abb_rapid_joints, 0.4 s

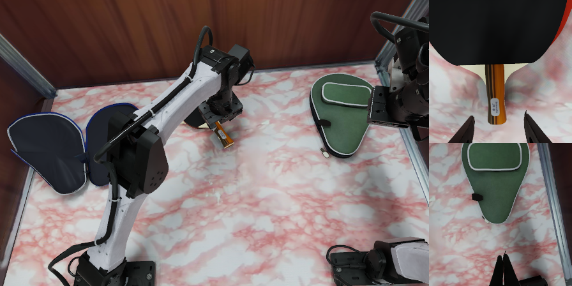R joints 4 77 78 -73 8 18, 281 -311 227, 32 -10 -94, -26 -96 1, 0. L joints -37 141 132 -80 -3 -66, 388 28 74, 6 5 -100, 48 -88 -2, 52. Camera 0 2 729, 44 6 -89, -3 -100 -9
T_ROB_R: MoveAbsJ [4.2,77.2,78.4,-73.3,7.7,18.4], vmax, fine, tool0;
T_ROB_R: g_MoveTo 0.0;
T_ROB_L: MoveAbsJ [-37.0,141.2,131.7,-80.0,-3.4,-65.5], vmax, fine, tool0;
T_ROB_L: g_MoveTo 52.4;

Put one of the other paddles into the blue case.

T_ROB_R: MoveAbsJ [4.2,77.2,79.2,-74.2,7.5,19.1], vmax, fine, tool0;
T_ROB_L: MoveAbsJ [-37.0,141.4,129.4,-78.8,-6.1,-66.8], vmax, fine, tool0;
T_ROB_L: g_MoveTo 51.6;
